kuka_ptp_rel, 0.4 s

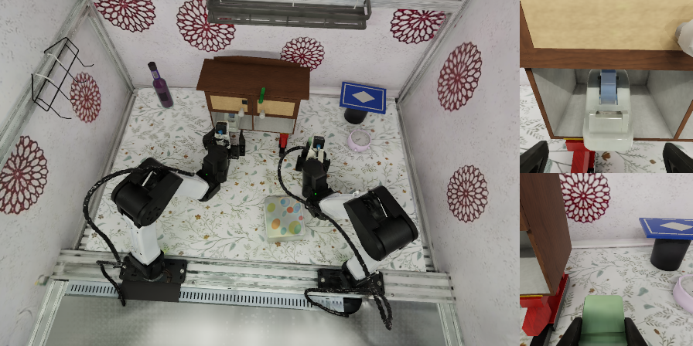R joints 29 98 31 52 33 9, 406 -180 132, 98 -8 -17, -9 -100 -1, 32. L joints -33 111 44 57 -31 -4, 446 112 132, 99 -5 -13, -5 -100 -1, 91. Camera -122 -21 935, 46 1 -89, 5 -100 1

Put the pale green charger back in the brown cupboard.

R: PTP_REL {A1 9.75, A2 8.76, A3 15.65, A4 -6.70, A5 2.94, A6 1.16}
R: GRIP(19.0)
L: GRIP(91.5)
